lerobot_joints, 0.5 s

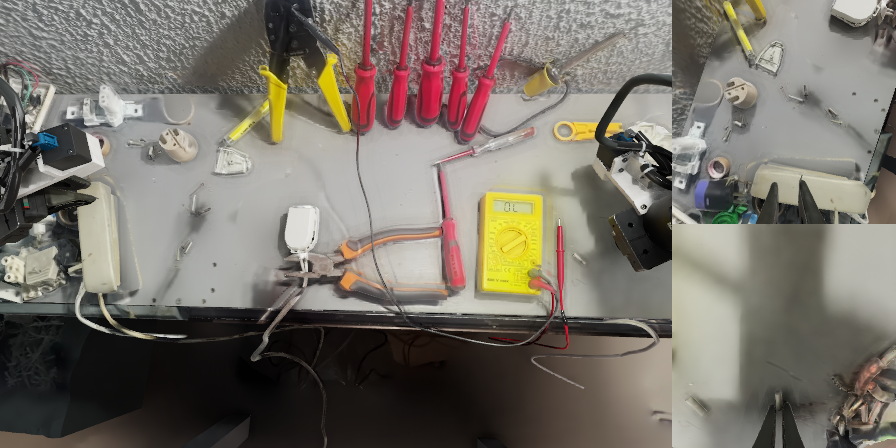R joints 2 125 92 -58 1 -25, 405 -296 13, -2 -2 -100, 46 -89 1, 3. L joints 15 110 91 -65 27 83, 394 339 128, 22 -41 -89, -93 -37 -6, 13. Camera 276 23 609, 21 7 -98, 8 -100 -5
{"right_j1.pos": 2.3, "right_j2.pos": 125.0, "right_j3.pos": 92.0, "right_j4.pos": -58.2, "right_j5.pos": 1.5, "right_j6.pos": -24.6, "right_grip.pos": 4, "left_j1.pos": 15.4, "left_j2.pos": 109.6, "left_j3.pos": 91.0, "left_j4.pos": -64.9, "left_j5.pos": 27.4, "left_j6.pos": 82.7, "left_grip.pos": 14}

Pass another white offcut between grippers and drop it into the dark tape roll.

{"right_j1.pos": 2.8, "right_j2.pos": 114.8, "right_j3.pos": 92.7, "right_j4.pos": -60.9, "right_j5.pos": -5.9, "right_j6.pos": -32.1, "right_grip.pos": 0, "left_j1.pos": 6.8, "left_j2.pos": 101.4, "left_j3.pos": 77.5, "left_j4.pos": -55.0, "left_j5.pos": 41.5, "left_j6.pos": 74.2, "left_grip.pos": 13}
